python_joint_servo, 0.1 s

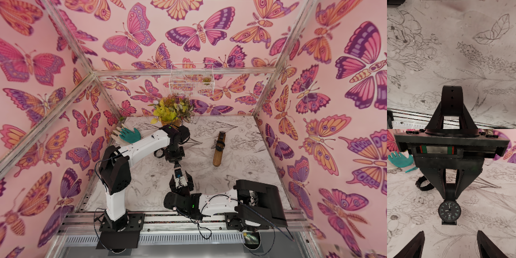R joints 82 97 41 13 59 37, 191 26 116, 90 25 -36, 28 -96 2, 67. L joints -42 117 99 -76 3 -56, 274 52 112, -8 -1 -100, 26 -97 -1, 20. Camera -53 -51 798, 64 0 -77, -1 -100 -1
right.servo_j([1.425, 1.688, 0.712, 0.225, 1.025, 0.648])
right.gripper.move(0.067)
left.servo_j([-0.731, 2.034, 1.722, -1.321, 0.050, -0.978])
left.gripper.move(0.020)

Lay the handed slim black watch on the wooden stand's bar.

right.servo_j([1.365, 1.750, 0.715, 0.356, 0.991, 0.568])
right.gripper.move(0.066)
left.servo_j([-0.735, 2.032, 1.733, -1.331, 0.050, -0.985])
left.gripper.move(0.000)
